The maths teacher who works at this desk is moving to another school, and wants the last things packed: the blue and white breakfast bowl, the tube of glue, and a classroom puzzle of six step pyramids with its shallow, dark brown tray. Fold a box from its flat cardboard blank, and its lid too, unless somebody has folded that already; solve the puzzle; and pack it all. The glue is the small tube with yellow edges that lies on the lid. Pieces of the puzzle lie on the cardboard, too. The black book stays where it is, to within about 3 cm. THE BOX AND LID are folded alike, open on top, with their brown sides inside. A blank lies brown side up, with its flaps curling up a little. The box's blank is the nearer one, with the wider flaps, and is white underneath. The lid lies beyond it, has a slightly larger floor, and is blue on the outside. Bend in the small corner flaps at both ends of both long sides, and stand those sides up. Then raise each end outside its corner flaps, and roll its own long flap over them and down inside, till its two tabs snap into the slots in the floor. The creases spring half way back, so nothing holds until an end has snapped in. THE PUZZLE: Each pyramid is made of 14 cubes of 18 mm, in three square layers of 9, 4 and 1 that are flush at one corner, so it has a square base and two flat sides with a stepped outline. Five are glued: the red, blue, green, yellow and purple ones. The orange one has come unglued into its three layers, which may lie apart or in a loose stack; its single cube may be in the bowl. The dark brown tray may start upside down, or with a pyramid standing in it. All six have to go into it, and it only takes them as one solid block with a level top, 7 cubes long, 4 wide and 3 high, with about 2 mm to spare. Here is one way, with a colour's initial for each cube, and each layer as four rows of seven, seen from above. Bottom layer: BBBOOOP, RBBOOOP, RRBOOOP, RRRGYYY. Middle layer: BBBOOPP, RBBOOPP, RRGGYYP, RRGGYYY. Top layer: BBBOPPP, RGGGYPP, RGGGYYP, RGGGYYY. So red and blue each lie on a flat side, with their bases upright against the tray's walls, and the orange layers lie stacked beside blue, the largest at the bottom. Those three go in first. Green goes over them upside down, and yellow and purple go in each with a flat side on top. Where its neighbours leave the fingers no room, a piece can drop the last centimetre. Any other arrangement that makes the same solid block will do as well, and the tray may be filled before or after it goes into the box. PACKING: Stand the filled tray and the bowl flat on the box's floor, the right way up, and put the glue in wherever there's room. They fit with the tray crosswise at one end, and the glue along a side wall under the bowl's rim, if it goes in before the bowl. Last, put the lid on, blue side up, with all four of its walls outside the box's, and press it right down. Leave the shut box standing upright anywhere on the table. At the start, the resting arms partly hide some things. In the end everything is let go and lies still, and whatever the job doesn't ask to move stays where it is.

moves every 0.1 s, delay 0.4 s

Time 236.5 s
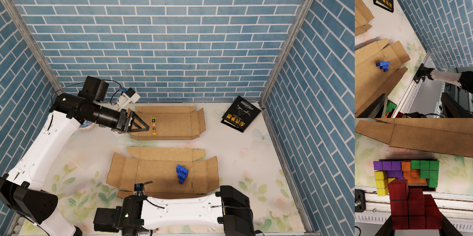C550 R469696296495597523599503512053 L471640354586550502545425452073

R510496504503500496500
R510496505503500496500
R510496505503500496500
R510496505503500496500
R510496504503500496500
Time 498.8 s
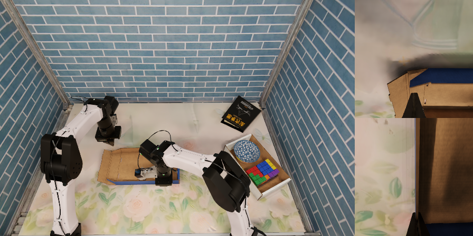C550 R484717342496600503496497600002 L424707380499600496600501504000

R522527485491500490500 L499495503
R522527485491500490500 L499495503503499500500
R522527485491500490500 L499495503503499500500
R522527485491500490500 L499496503
R522527485491500490500 L499498502
R522527485491500490500
R522527485491500490500
R522527485491500490500 L499502500
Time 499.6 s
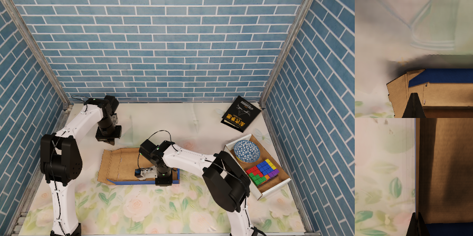C550 R484717342496600503496497600002 L424705381499600498600501504000

R522527485491500490500 L499502499
R522527485491500490500 L499502499
R522527485492500490500 L499502499
R522527485491500490500 L499502499
R522527485491500490500 L499502499
R522527485491500490500 L499502499
R522527485491500490500 L499502499
R522527485492500490500 L499502499
R522527485491500490500 L499502499
R522527485491500490500 L499502499
R522527485491500490500 L499502499
R522527485491500490500 L500502499
R522527485491500490500 L502514505500501500500
R522527485491500490500 L505526511
R522527485491500490500 L504539507
R522527485491500490500 L502549500497501500500
R522527485492500490500 L504539487497501500500
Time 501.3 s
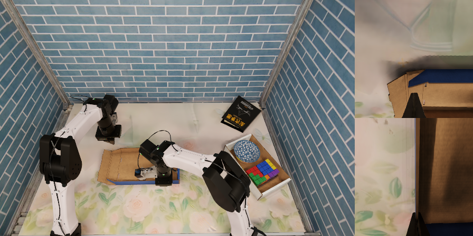C550 R484717342496600503496497600002 L424705382500600500600500505000

R522527485491500490500 L507522481500501499500
R522527485491500490500 L508508477
R522527485492500490500 L508496476505501499500
R522527485491500490500 L507470491506500499500
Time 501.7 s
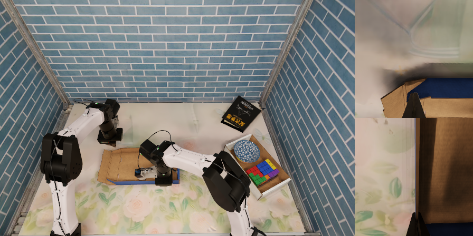C550 R484717342496600503496497600002 L424715380499600498600501504000

R522527485491500490500 L506452504505500499500
R522527485491500490500 L504461489503500499500
R522527485491500490500 L502475465
R522527485491500490500 L501492434497500500500
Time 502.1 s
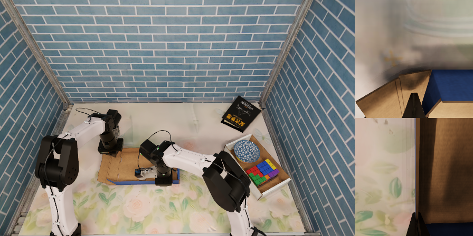C550 R484717342496600503496497600002 L425717371499600498600501503000

R522527485491500490500 L502500427497500500500
R522527485491500490500 L503501430
R522527485491500490500 L504500434
R522527485491500490500 L504508450
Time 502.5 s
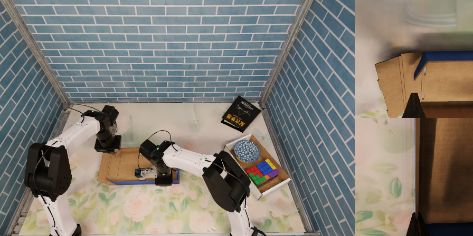C550 R484717342496600503496497600002 L426707366500600502600500504000

R522527485491500490500 L504516463
R522527485491500490500 L502530483500498500500
R522527485491500490500 L502538496499499500500
R522527485491500490500 L503525521501499499500
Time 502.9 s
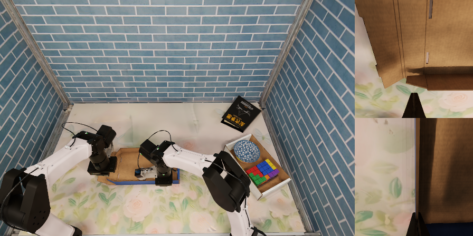C550 R484717342496600503496497600002 L426707338500600500600500502000

R522527485491500490500 L504511539504500498500
R522527485491500490500 L503501546504500498500
R522527485491500490500 L502497546504501499500
R522527485491500490500 L501480527502502499500
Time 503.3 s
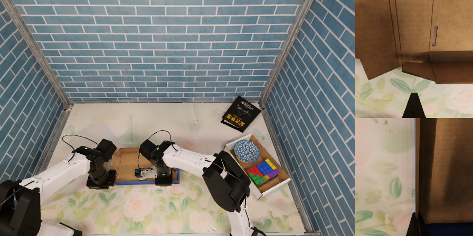C550 R484717342496600503496497600002 L426717333499600497600501503000

R522527485491500490500 L499463510500503499500
R522527485491500490500 L486462508499503489500
R522527485491500490500 L473468512498503479500
R522527485491500490500 L459483520497503468500
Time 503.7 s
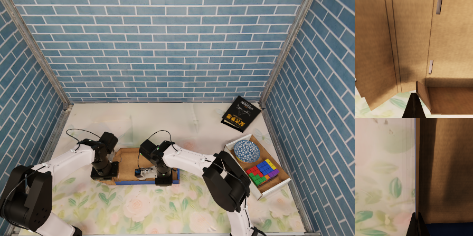C550 R484717342496600503496497600002 L427716345500600501600500506000

R522527485491500490500 L458491525498506460500
R522527485491500490500 L471500526500510458500
R522527485491500490500 L483506522502511460500
R522527485491500490500 L501520510503512468500
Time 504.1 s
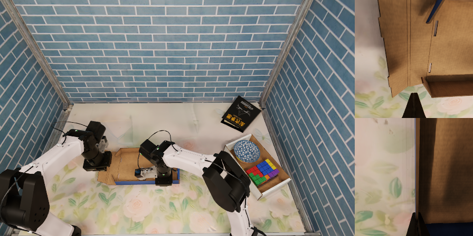C550 R484717342496600503496497600002 L416705350515599504598485511000

R522527485492500490500 L511532503504510474500
R522527485491500490500 L515539499503507480500
R522527485491500490500 L513543500503505484500
R522527485492500490500 L507529504504503489500
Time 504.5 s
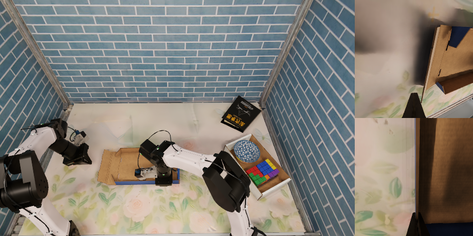C550 R484717342496600503496497600002 L403709358548588502587452511000

R522527485492500490500 L504515506505502492500
R522527485491500490500 L502502508505501495500
R521526485492500490500 L502497507503501496500
R522526485492500490500 L502497505501500496500
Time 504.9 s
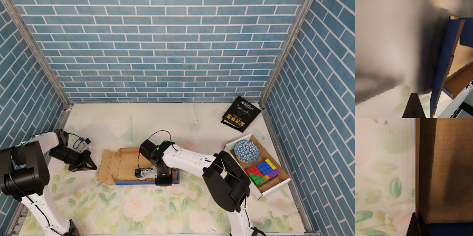C550 R484717342496600503496497600002 L407721356560580499580440507000

R522527485491500490500 L502497504501501496500
R522527485491500490500 L502497504501501496500
R522527485492500490500 L502498503500501496500
R522527485491500490500 L503498502500500496500
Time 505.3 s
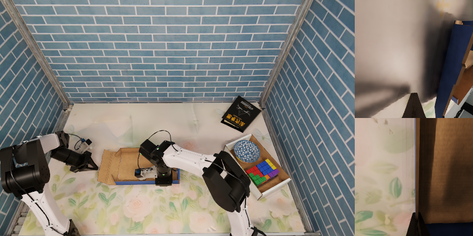C550 R484717342496600503496497600002 L407722357561579501579439504000

R522527485491500490500 L503498502500500496500
R522526485492500490500 L503499501500500496500
R522527485491500490500 L503499501500500496500
R522527485491500490500 L503499501500500496500
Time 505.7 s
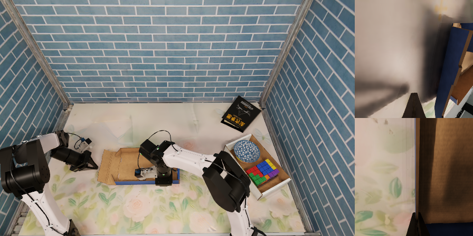C550 R484717342496600503496497600002 L406721358561580502579439503000

R522527485492500490500 L503499501500500496500
R522527485491500490500 L503499501500500496500
R522527485491500490500 L502499501500501496500
R522527485491500490500 L501500500499501497500
R522527485491500490500
R522527485492500490500
R522527485491500490500
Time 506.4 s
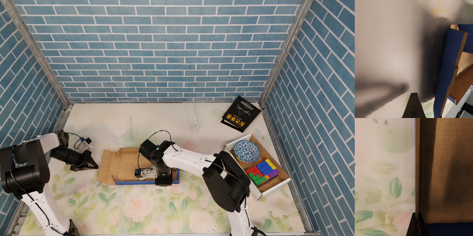C550 R484717342496600503496497600002 L407721358562578502578438503000

R522527485491500490500
R522527485492500490500
R522527485492500490500
R522527485491500490500
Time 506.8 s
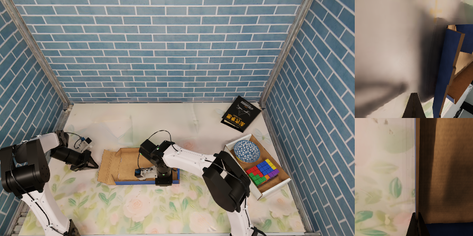C550 R484717342496600503496497600002 L407721358563578502578437503000

R521526485492500490500
R522526485492500490500
R522527485491500490500 L511501499501500500490
R522527485491500490500 L521502498
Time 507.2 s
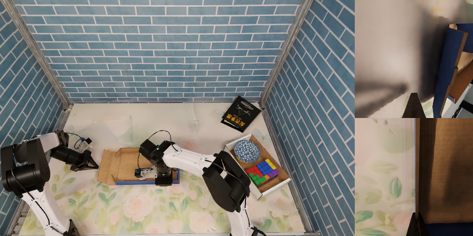C550 R484717342496600503496497600002 L407721358564577501577436503000

R522527485491500490500 L527501498501500500514
R522527485491500490500 L529496500501500500507
R522527485491500490500 L525490504503499503508
R522527485492500490500 L521491503502498505500
R522527485491500490500 L523490502502498504511
R522527485491500490500 L524490502502498502508
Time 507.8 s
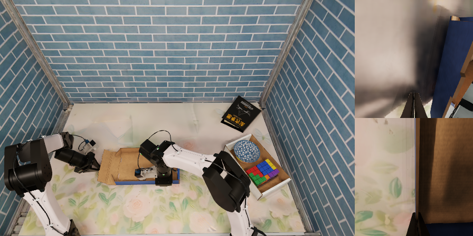C550 R484717342496600503496497600002 L413722357565576499576435503009

R522527485491500490500 L522494501502498495509
R522527485492500490500 L520496500501498489505
R522527485491500490500 L518489502501497482505
R522527485491500490500 L517483503500497476500
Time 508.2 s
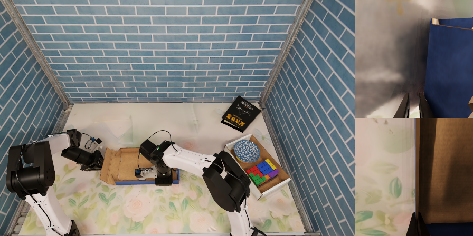C550 R484717342496600503496497600002 L420720358563577499577437502017

R522527485491500490500 L517479504501498478500
R522527485491500490500 L518474506503499481500
R522527485491500490500 L519474506505501492506
R522527485491500490500 L520478504505501502506
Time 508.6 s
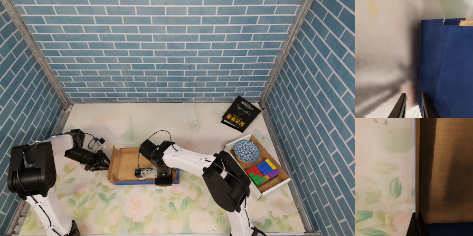C550 R484717342496600503496497600002 L424719358571571500571429504024

R522527485492500490500 L519483502504501511510
R522527485491500490500 L516487501503500518507
R522527485491500490500 L510494503503499524507
R522527485491500490500 L504500505502497528500
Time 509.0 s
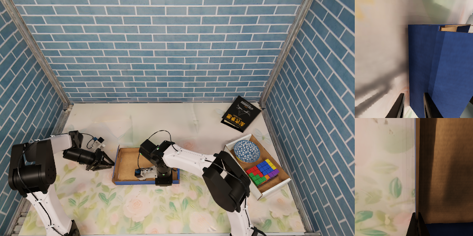C550 R484717342496600503496497600002 L426716359577564501563423504029

R522527485491500490500 L500504506502496530500
R522527485491500490500 L498504508503496531500
R522527485492500490500 L495505506502496532500
R522527485491500490500 L494507504501496534500
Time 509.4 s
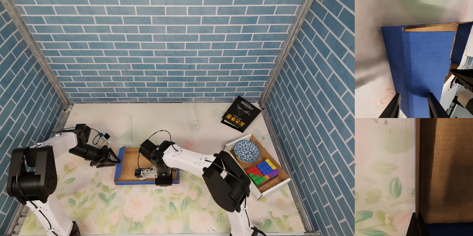C550 R484717342496600503496497600002 L432712359565576500576435500039

R522527485491500490500 L491509502501495533500
R522527485491500490500 L490512501501495532500
R522527485492500490500 L488513501501495528495
R522527485491500490500 L488514502501495525495
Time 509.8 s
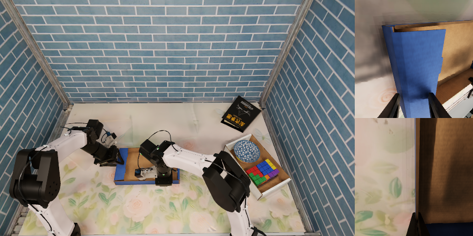C550 R484717342496600503496497600002 L434714359546589499589454500039

R522527485491500490500 L488512502501496521488
R522527485491500490500 L489510502501496518491
R522527485491500490500 L491507502502497515486
R522527485491500490500 L494506502502497512490
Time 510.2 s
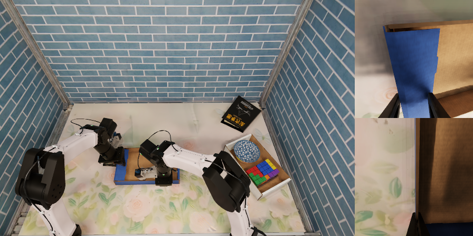C550 R484717342496600503496497600002 L434716359522598499598478500036

R522527485491500490500 L495505503502498510487
R522527485491500490500 L497505503502498508491
R522527485491500490500 L498505503502498507490
R522527485491500490500 L499505503502499507491
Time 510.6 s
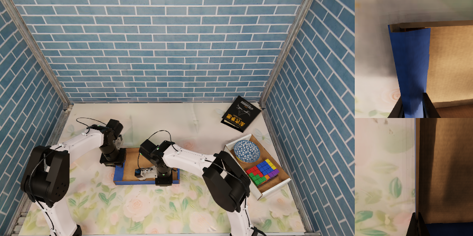C550 R484717342496600503496497600002 L432718359506600498600494502018

R522527485491500490500 L501505503502499505493
R522527485491500490500 L501505503502499504495
R522527485491500490500 L501504503502499504495
R522527485491500490500 L501505503502499503492
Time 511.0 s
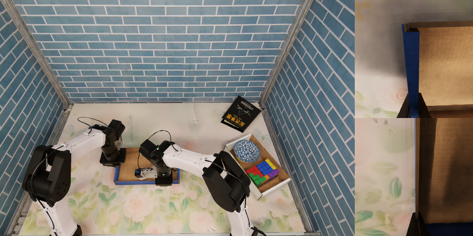C550 R484717342496600503496497600002 L431719359501600498600499503008

R522527485492500490500 L501505503502499503492
R522527485492500490500 L501505503502499503492
R522527485491500490500 L501505503502499503492
R521526485492500490500 L501505503502499503492
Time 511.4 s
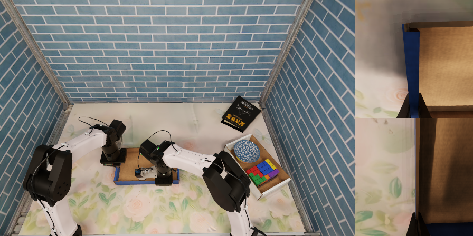C550 R484717342496600503496497600002 L431719359500600498600500503008

R522526485492500490500 L500504503502499502492
R522527485491500490500 L499504503
R522527485491500490500 L500504503
R522527485491500490500 L499504503
R522527485491500490500 L500504503
R522527485491500490500 L499504503
R522527485491500490500 L499505503
R522527485491500490500 L499504503
R522527485491500490500 L499504503
R522527485491500490500 L499504503
R522527485491500490500 L499504503
R522527485491500490500 L499504503
R522527485491500490500 L500504503
R522527485491500490500 L500504502
R522527485491500490500 L500504501
R512519490495500493500 L500504501
R503511495498499497500 L500504501
R499505498500499499500 L500504501
R496500500501499500500 L500504501
R492496502503499502500 L500504501
R488491505504499504500 L500504501
R489492504504499504517 L500504501
R488492504503499504517 L500504501
R489492505503500504512 L500504501
R492492507503501504500 L500504501
R492492508503501504500 L500504501
R492492508503501504500 L500504501
R492492508503501504518 L500504501
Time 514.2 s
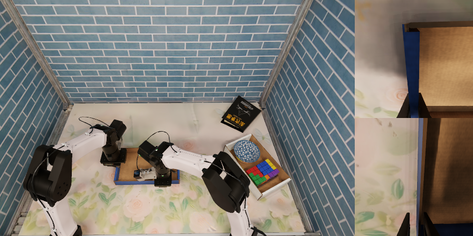C550 R483717341496600504494496600018 L431719359500600498600500503008

R492491508503501504518 L500504501
R492491508503501504510 L500504501
R493492507503501504500 L500504501
R495494505502501503500 L500504501
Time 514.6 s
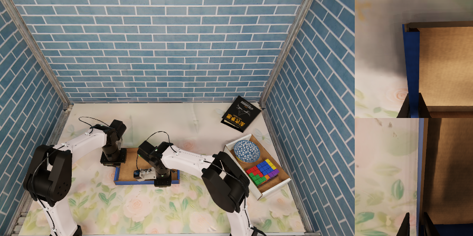C550 R483717341497600504494496600026 L431719359500600498600500503008

R495494505502501503500 L500504501
R498477502501501502500 L500504501
R501460500500501501500 L500504501
R502445499 L500504501
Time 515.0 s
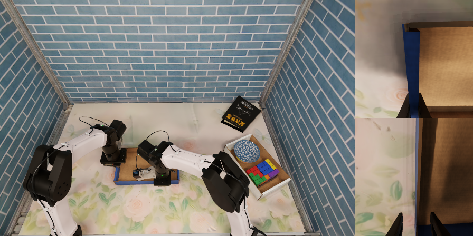C550 R482716342496600505495495600035 L431719359500600498600500503008

R504436498 L500504501
R512435496500504501500 L500504501
R518434495500508501500 L500504501
R540450493501521501500 L500504501
R558465492501534501500 L500504501
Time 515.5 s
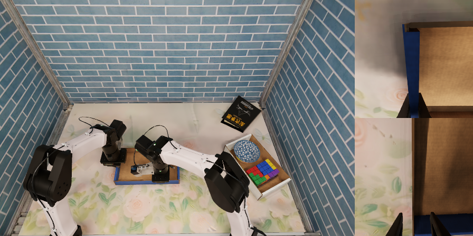C550 R481706343496600505495495600035 L431719359500600498600500503008

R577478492502547502500 L500482501
R581484494505555504500 L501460502503499501492
R579487495507559505500 L488446502503499501492
R576487497509561506500 L473437499503500501492
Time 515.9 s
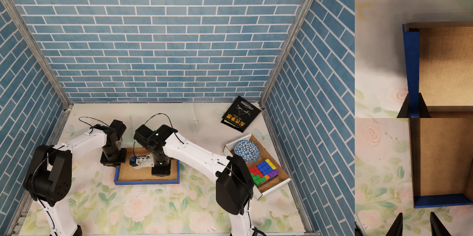C550 R488692341496600505507495600035 L431719359500600498600500503008

R576488496508562505500 L451439489
R578491493507562503500 L434443484
R578492492507561503500 L427448479500502502492
R579493490506560502500 L428450479500505502492
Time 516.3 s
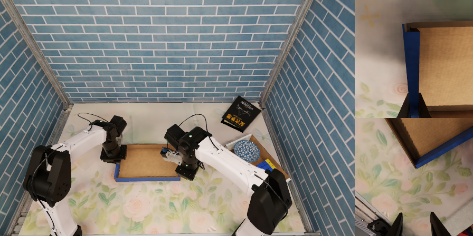C550 R515689338500600509558493581035 L431710361500600500600500504008

R579493489506560502500 L430451479500507501492
R577493489507559502500 L431450479500507501492
R576492491508558502500 L431453478499508501492
R575490494510557502500 L433456477498508500492
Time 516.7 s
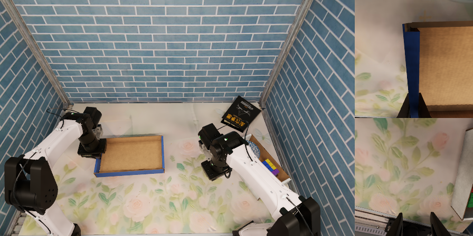C550 R541687337505599513595491530035 L408697358499600500600501510008

R577489498510556502500 L457469480497509500492
R578488503511555501500 L481483484496509499492
R573491505511551501500 L501493487496509498492
R569495506512548500500 L505494491498506498492
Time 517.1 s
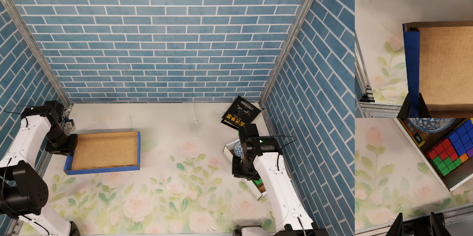C550 R567685335512599512594493466035 L384684354497600501599503511008

R546515503509534500500 L504492494500504499492
R527530502506521500500 L504492495500503499492
R511526504505510500500 L504492495
R506514505505505499500 L503492495
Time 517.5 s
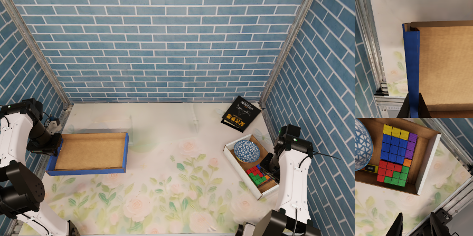C550 R589684333516598507565495424035 L378682352497600498600503507008

R507498507506503497500 L505492496501502498492
R505493503505501497500 L506492497502502498492
R503494501504501497500 L506492497502502498492
R503494501504501497500 L506492497502502498492
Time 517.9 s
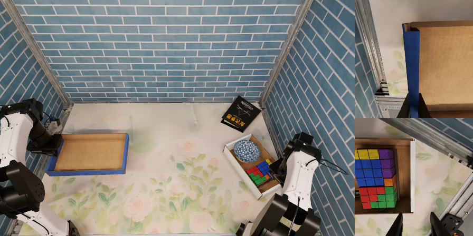C550 R597693332515599504547497412035 L378682351497600498600503506008

R503494501504502497500 L506492497502502498492
R503494501504502497500 L505492496501502498492
R504494500504502497500 L504492496
R504494500504502497500 L504493496
R504494500504502497500 L503493497
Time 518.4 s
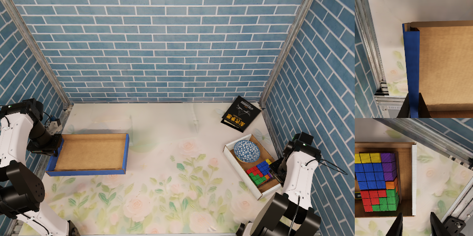C550 R597693332515599505547498412035 L378682352498600498600502506008

R503494501504501497500 L503493497
R503494501504501497500 L503492497
R503494501504502497500 L503493497
R503494500504502497500 L503493497
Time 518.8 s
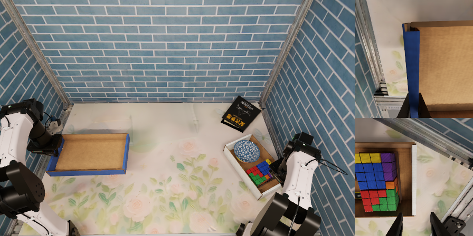C550 R597693332515599505547498412035 L379682351499600497600501505008

R504494500504502497500 L503492497
R504494500504502497500 L503493497
R503494500504502497500 L503493497
R503494501504501497500 L503493497
R503494501504501497500 L503493497
R504494500504502497500 L503493497
R504494500504502497500 L503493497
R503494501504502497500 L502493498
R503494501504501497500 L501493499
R503494501504502497500 L500493499
R504494500504502497500 L500493500
R504494500504502497500 L500494500
R504494500504502497500 L500494500
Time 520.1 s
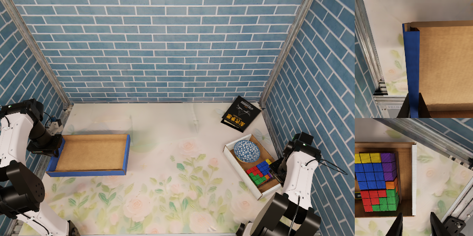C550 R597693332515599505547498412035 L379681351500600497600500504008

R503494501504502497500 L500494500
R503494501504501497500 L500494499
R503495501503501498500 L500494499
R503496500503501498500 L500495499
R503496500503501498500 L500494499
R505514501502502500500 L500495499
R506532501501502501500 L500494500
